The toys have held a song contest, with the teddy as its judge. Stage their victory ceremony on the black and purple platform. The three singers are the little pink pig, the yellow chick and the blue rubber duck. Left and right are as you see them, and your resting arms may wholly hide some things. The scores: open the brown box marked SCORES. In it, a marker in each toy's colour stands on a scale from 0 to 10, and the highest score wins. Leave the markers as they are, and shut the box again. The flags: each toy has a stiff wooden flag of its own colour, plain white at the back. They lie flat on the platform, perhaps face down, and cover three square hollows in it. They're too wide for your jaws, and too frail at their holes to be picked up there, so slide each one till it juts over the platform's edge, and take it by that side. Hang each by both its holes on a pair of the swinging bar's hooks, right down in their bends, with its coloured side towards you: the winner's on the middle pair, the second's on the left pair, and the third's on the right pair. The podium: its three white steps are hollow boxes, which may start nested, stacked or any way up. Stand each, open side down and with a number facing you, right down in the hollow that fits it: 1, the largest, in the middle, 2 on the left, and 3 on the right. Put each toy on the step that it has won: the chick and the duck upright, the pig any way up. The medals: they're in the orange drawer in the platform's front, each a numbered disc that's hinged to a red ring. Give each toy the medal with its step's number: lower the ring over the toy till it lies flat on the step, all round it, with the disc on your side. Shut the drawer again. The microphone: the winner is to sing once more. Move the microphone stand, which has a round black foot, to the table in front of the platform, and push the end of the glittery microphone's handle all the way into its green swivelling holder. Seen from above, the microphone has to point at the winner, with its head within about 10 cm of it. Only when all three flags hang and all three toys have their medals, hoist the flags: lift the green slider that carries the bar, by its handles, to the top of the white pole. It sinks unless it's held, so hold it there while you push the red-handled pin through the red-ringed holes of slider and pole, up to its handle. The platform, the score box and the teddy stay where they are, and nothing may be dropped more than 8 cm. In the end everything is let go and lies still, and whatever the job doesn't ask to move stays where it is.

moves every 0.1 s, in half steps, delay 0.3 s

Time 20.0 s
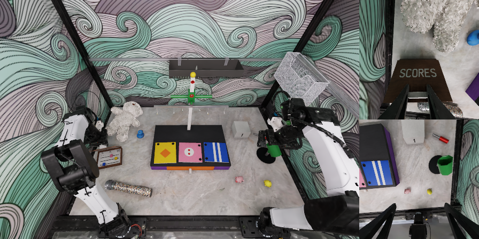C550 R599642332501598520600501492097 L399672351497600509597501523034

L503494489490498499500
L504496487493498499500
L504496487493498499500
L503496489493498499500
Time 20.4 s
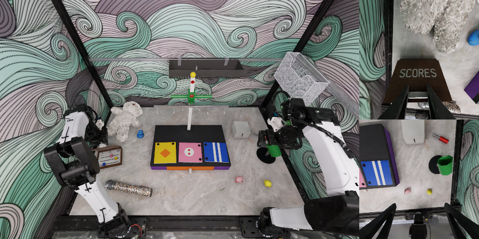C550 R599642332501598520600501492097 L398672351498600505597501523034

L504496487493498499500
L503496489493498499500
L503496489494498500500
L503494489494498500500
L503496489493498499500
L504496487493498499500
L504494487493498499500
L503494489493498499500
L506502470504498501500
L512510453516498504500
L515522437526498505500
L516524443533500506500
L513524460538502506500
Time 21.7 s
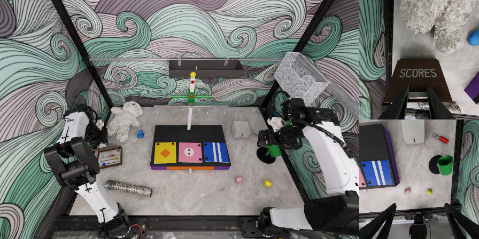C550 R599642332501598520600501492097 L399673350496600506597502523034

L511524469541504506500
L508526474538504506500
L508530477534504505500
L507526481527504504500
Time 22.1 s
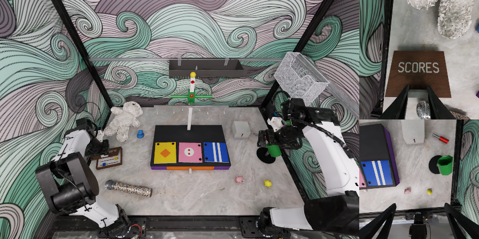C550 R599642332501598520600501492097 L401679340491598520597503526034

L504520490524504504500
L503514494520504502500
L504514496517504502500
L504514496513504501500
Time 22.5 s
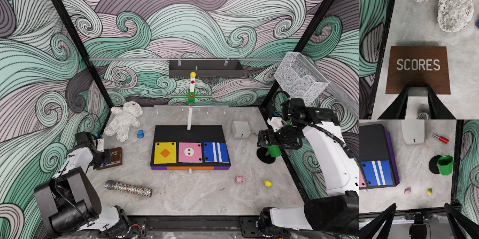C550 R599642332501598520600501492097 L402684335489593534596502526034

L503512497513504501500
L503510497514504502500
L503508497513504501500
L503504500511504503500
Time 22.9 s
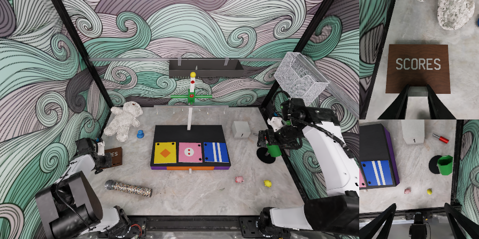C550 R599642332501598520600501492097 L403688334487590541597502526034

L503504500508504500500
L503500500506504500500
L503500500506504500500
hold
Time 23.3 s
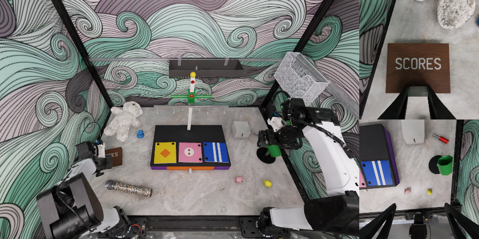C550 R599642332501598520600501492097 L403690334486588546597502526034

hold
hold
hold
hold
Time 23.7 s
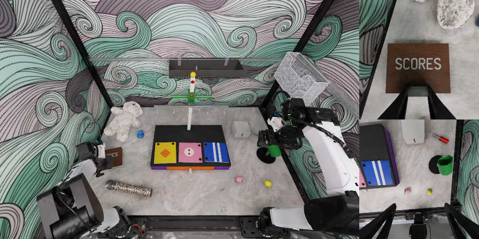C550 R599642332501598520600501492097 L403690334486587546597502526034

hold
hold
hold
hold
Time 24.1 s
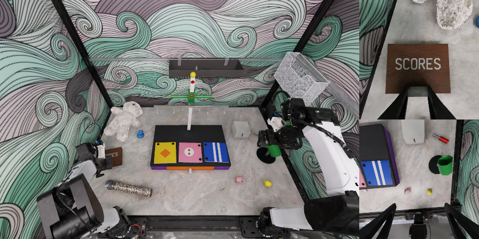C550 R599642332501598520600501492097 L403690334486587548597502525034

L503498500499500499524
L501500499499500499524
L501498499499500499514
hold
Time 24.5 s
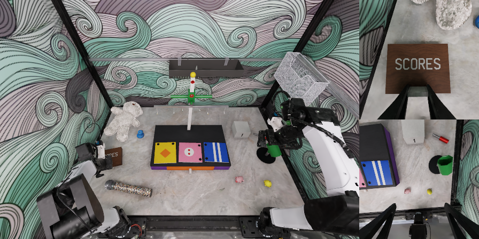C550 R599642332501598520600501492097 L403690334487587548597501525039

hold
hold
hold
hold
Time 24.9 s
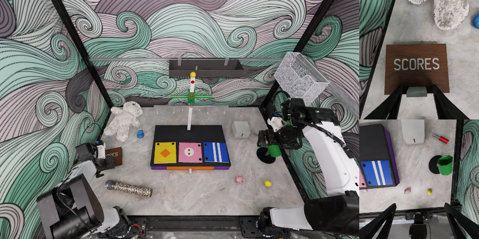C550 R599642332501598520600501492097 L403690334487586549597501523057

hold
hold
L496496502
L494496503
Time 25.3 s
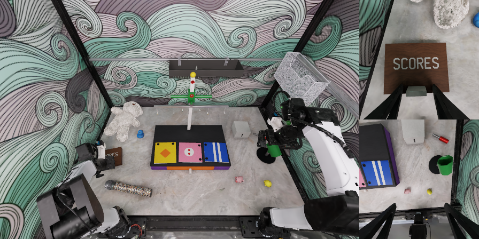C550 R599642332501598520600501492097 L403690334488587548597501523057

L494496503
L494496503
L496496504
L496496504
L496496504
L496496504
L496496504
R455522498503482494482 L497474497
R408544495504464490482 L498454490
R370562492507450487471 L501442484
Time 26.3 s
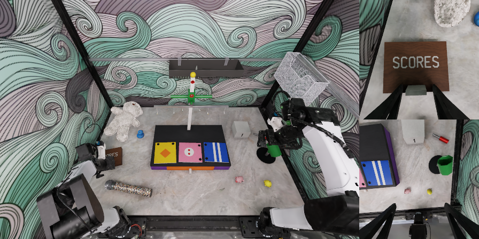C550 R599642332501598520600501492097 L404690333488587548597500524057

R364558495512450487480 L502444480
R371554505518454487470 L507468479
R373554509521454487481 L509488479493500496500
R370556512521454487471 L510500484494502497500
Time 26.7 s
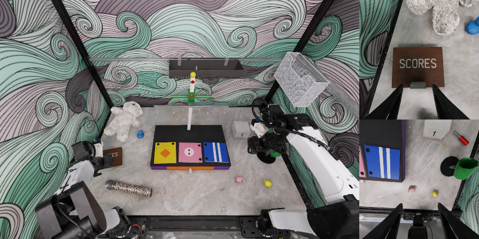C550 R584650329500598518599498514067 L403682333486585550597501525057

R367560512520456488481 L507502490
R366566513517456488474 L504500496
R364568512517456488484 L503500497
R400560512515466493485
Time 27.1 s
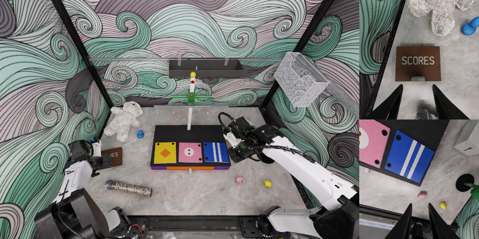C550 R561660327500597523590490543029 L403679331487586549597501525057

R432554513515478495494
R471544513513490498500
R486538514510496498500
R492530509507496498500
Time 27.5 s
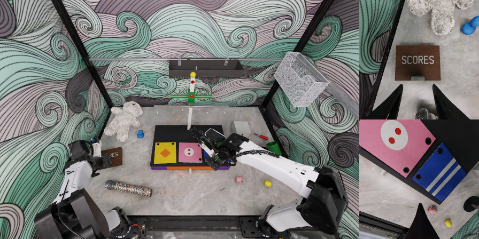C550 R541670326499596526576484563000 L404679331487587548597501525057

R493522507506496497500
R494514503506496497500
R496510502506496497500
R499508499
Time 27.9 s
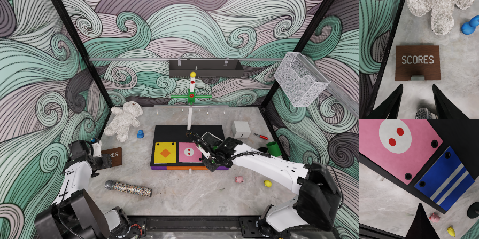C550 R539676328499596529575482563000 L404679331487586548597501525057

R500508497
R500506497
R500506497
R500506497
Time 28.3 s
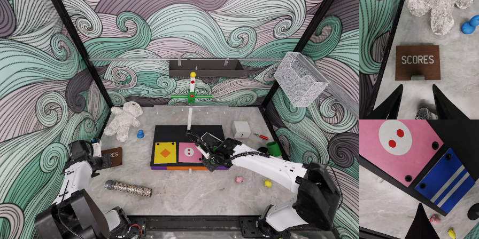C550 R539676328498595530575482563000 L404679331487586548597501524057

R500506497
R500506497
R501506499
R500502500
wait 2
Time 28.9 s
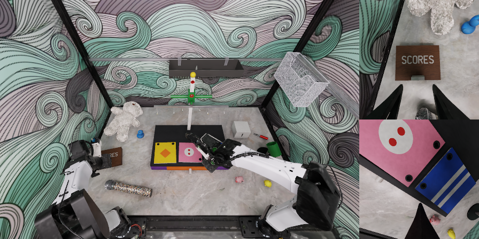C550 R539677328499595531575480564000 L404679331487586548597501524057

hold
R499508501
R499518501
R499526501
R497530500
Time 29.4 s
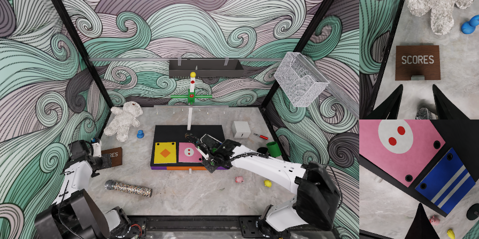C550 R539677328499595531574480564000 L404679331487586548597501524057

R497522509
R496514518
R492506531
R491502541
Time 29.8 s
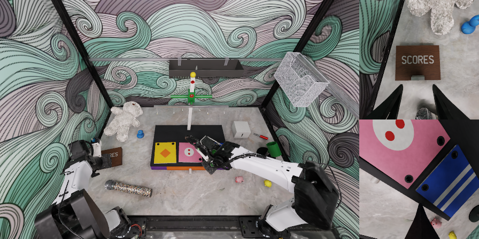C550 R539680328499595531574479564000 L404679331487586548597501524057

R490498551
R492498558
R493498560
R494498558
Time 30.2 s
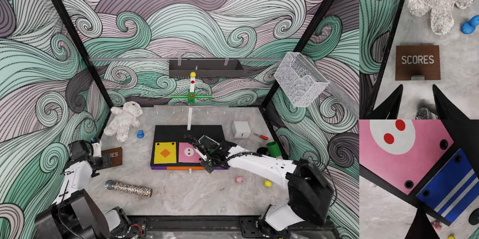C550 R538682331500595531573479565000 L404679331487586548597501524057

R496498557
R499498557
R501498554
R503500549
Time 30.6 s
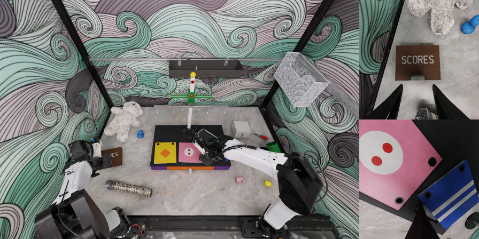C550 R537682338500595532573478565000 L404679331487587548597501524057

R502500535
R502498530
R504500528
R505500530
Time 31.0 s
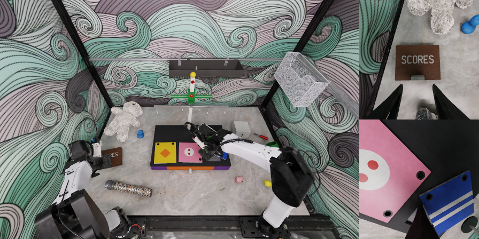C550 R537682345500595532573478564000 L404679331487587548597501524057

R505500530
R505498530
R502498530
R501498525
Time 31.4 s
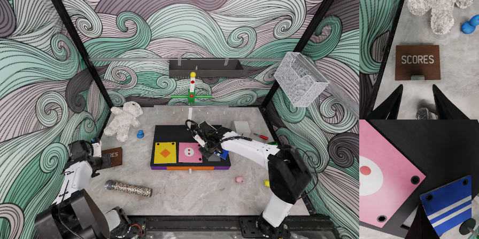C550 R538682348500595532573478565000 L404679331487587548597501524057

R500496520
R500496514
R499496513
R499496513
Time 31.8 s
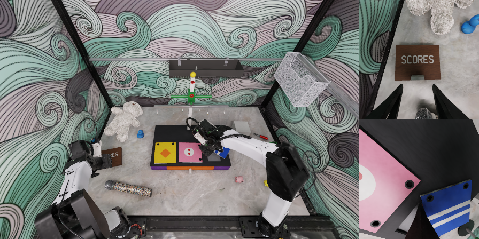C550 R538682350501595532573478565000 L404679331487587548597501524057

R499496513
R499496513
R499496513
R500498511
R500498506
hold
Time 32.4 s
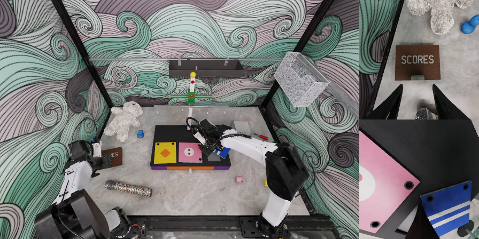C550 R538682351500595532573478565000 L404679331487587548597501524057

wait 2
R506500508
R510500515
R512500517
R510500515
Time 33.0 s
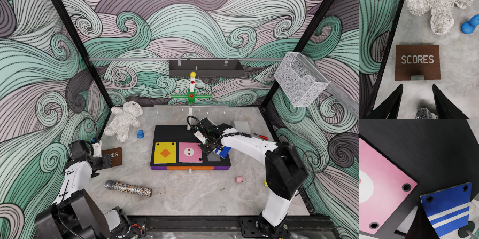C550 R538682352499595531574479564000 L404679331487587548597501524057

R509500514
R506500511
R507500513
R507500515
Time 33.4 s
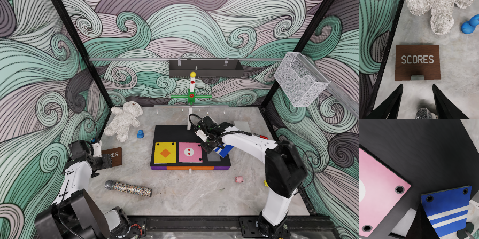C550 R540682355499595531574480564000 L404679331487587548597501524057

R506500514
R504500507
hold
hold
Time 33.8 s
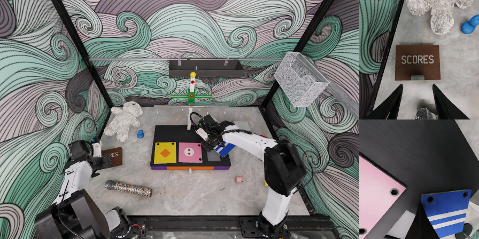C550 R541682357499595531574480564000 L404679331487587548597501524057

hold
R496488496
R491478492
R488462489
R490452488
R494448486
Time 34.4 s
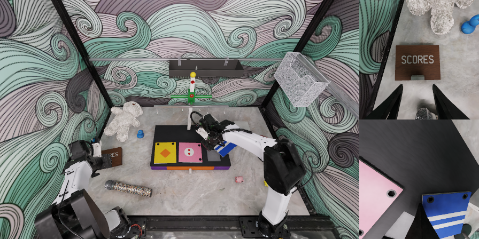C550 R541682358499595531574480564000 L404679331487587548597501524057

R495444485
R497452483
R497458486
R498468484
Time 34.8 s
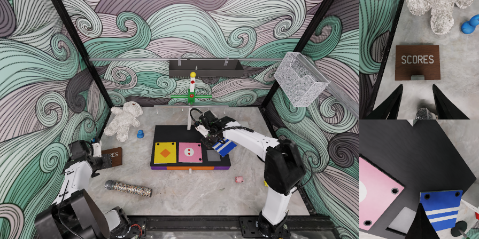C550 R541677358499595531574480564000 L404679331487587548597501524057

R497472486
R495476487
R494474489
R493474490
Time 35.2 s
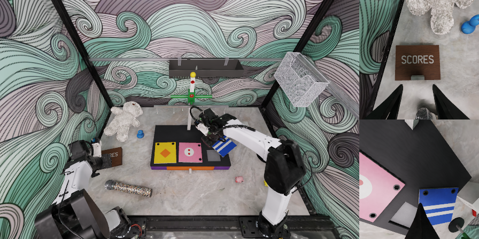C550 R541674358500596530573480565000 L404679331487587548597501524057

R493474490
R493474490
R494474492
R494476494
R497484497
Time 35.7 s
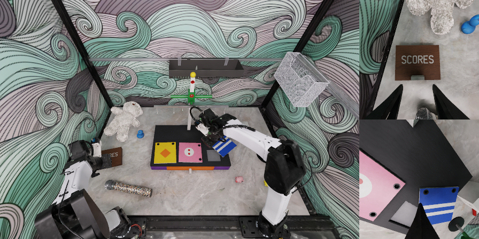C550 R541674357500596529573480565000 L404679331487587548597501524057

R500492500
R501494499
R501494499
R500494500
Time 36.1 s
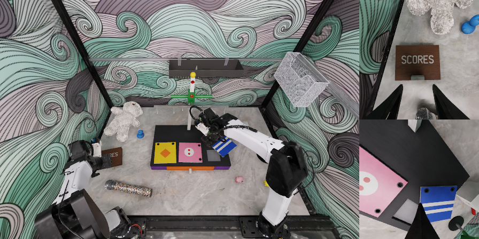C550 R540672357499595530574480565000 L404679331487587548597501524057

R500494500
R500494500
R500494500
R500494500
R500494500
R500494500
R492476454502508510514
R482458408500514520508
R477448370499518527508
R475448361497522533500
R487466372492528537508
R497486384487534540507
R512500404486540550500
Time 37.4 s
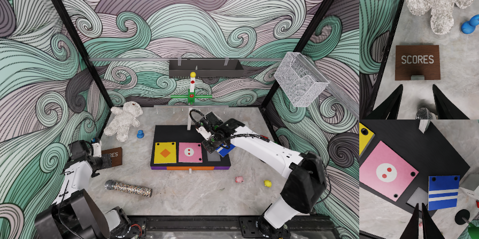C550 R538663343492594534578484561010 L404679331487587548597501524057

R518504420484544560500
R526508444488550574500
R526506464489554584500
R535510484491558591500
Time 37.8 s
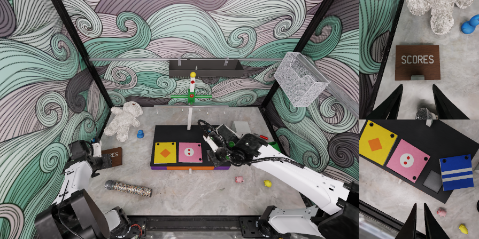C550 R539657324478591535587503548017 L404679331487587548597501524057

R534506491494556594500
R532506498495554595500
R530504501495550592500
R530506515498542586500
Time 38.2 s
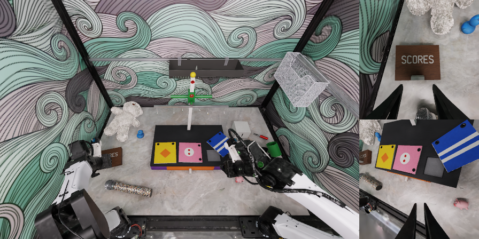C550 R549660315456580542590539520017 L404679331487587548597501524057

R532506522498536581500
R533510537500528572505
R532508544504522565505
R533508561510514556507
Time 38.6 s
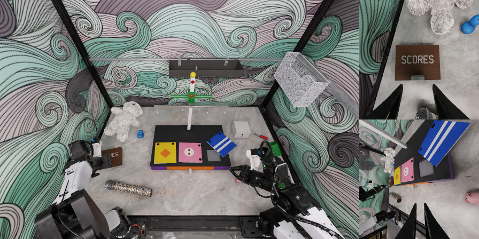C550 R559663314444558558568573492017 L404679331487587548597501524057

R533510573514510546505
R536512587516506538507
R539510598523504531505
R542502604530504523507
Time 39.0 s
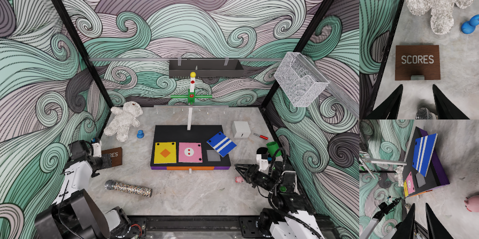C550 R568670321442544568539589476024 L404679331487587548597501524057

R545496604534506519505
R528484584537504510500
R513468573541500503500
R496466557540496499500
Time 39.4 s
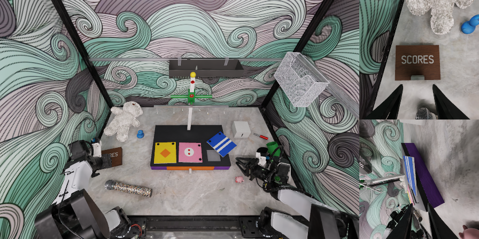C550 R574680332440540570522591466032 L404679331487587548597501524057

R488480544530496498500
R486486526523496497500
R495484517520498497500
R500482511517500497500
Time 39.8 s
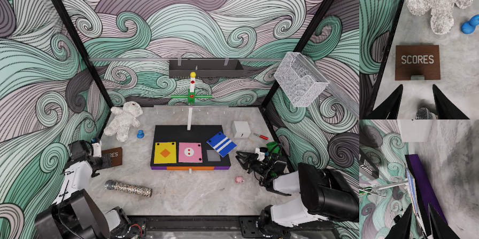C550 R578683343441532575515595471034 L404679331487587548597501524057

R502488507511500497500
R502494504508498497500
R500496503508498497500
R499496501508498497500
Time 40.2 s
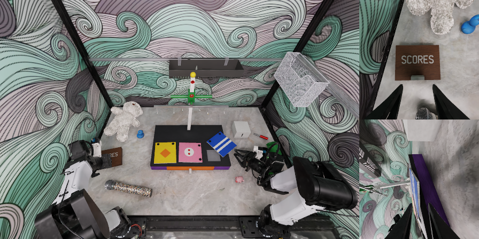C550 R576682346440527575515596477034 L404679331487587548597501524057

R499496501508498497500
R500498500508498497500
R500498500507498498500
R499498499507498498500
R499500499506498497500
